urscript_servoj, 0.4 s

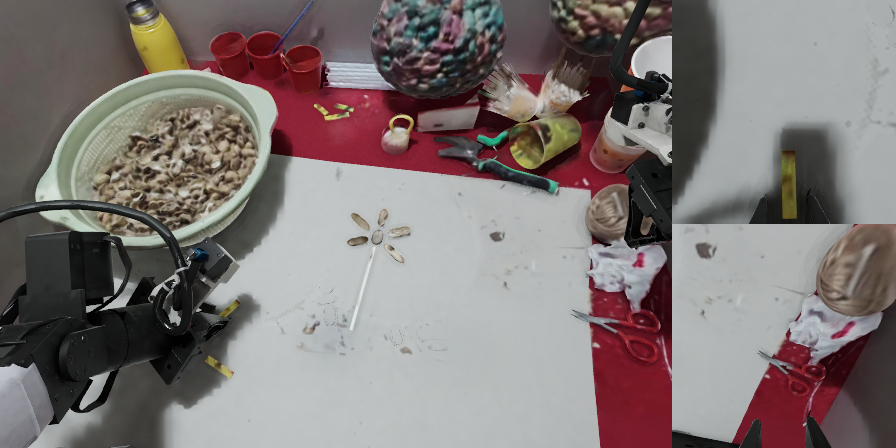R joints -8 93 80 -78 0 -25, 281 -268 139, -1 0 -100, 30 -95 -1, 23. L joints 11 58 17 -25 28 46, 204 190 15, 43 -38 -82, -66 -75 1, 19. Camera 51 5 551, 48 7 -88, 8 -100 -4
servoj([-0.1375, 1.6295, 1.4043, -1.3648, 0.0047, -0.4402]) # right
rq_move(190) # right
servoj([0.1910, 1.0185, 0.2896, -0.4409, 0.4804, 0.8086]) # left
rq_move(202) # left

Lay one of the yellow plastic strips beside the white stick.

servoj([0.1911, 1.0418, 0.2815, -0.4200, 0.4825, 0.8082]) # left
rq_move(200) # left
